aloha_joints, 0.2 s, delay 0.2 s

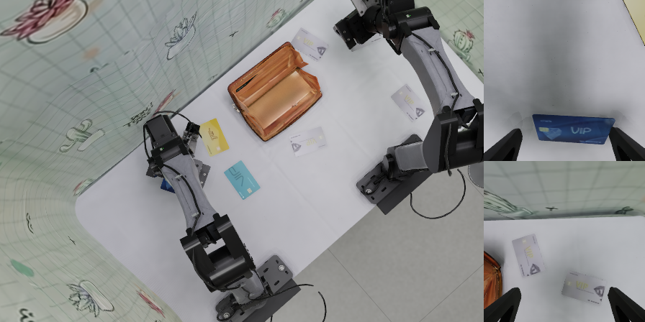R joints -27 87 65 -40 -12 -22, 343 -363 129, 50 -2 -87, -4 -100 0, 91. L joints -12 111 76 -57 -7 46, 337 186 24, -2 15 -99, -85 -52 -6, 90. Camera 173 115 1280, 7 -5 -100, -65 -76 0
[-0.212, 1.942, 1.329, -0.994, -0.126, 0.805, 0.98, -0.480, 1.515, 1.127, -0.698, -0.202, -0.391, 0.99]

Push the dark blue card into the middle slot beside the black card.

[-0.212, 1.948, 1.329, -1.023, -0.123, 0.807, 0.99, -0.480, 1.515, 1.127, -0.698, -0.202, -0.391, 1.00]
